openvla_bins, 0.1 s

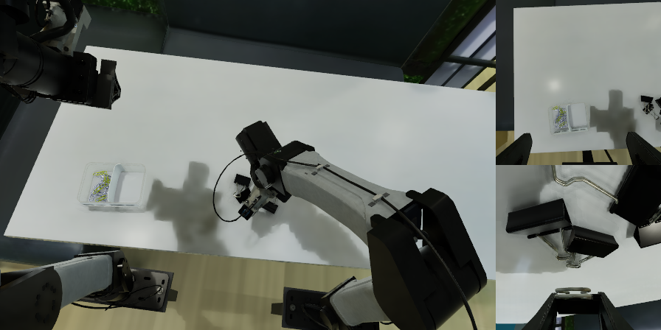R 74 34 722, 15 9 99, -75 -64 17, 39. L -258 -124 472, -1 -5 100, 99 13 1, 92. Camera 712, 8 -43 -90

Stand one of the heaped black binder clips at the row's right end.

128 127 128 129 128 129 90 128 128 128 128 128 128 255
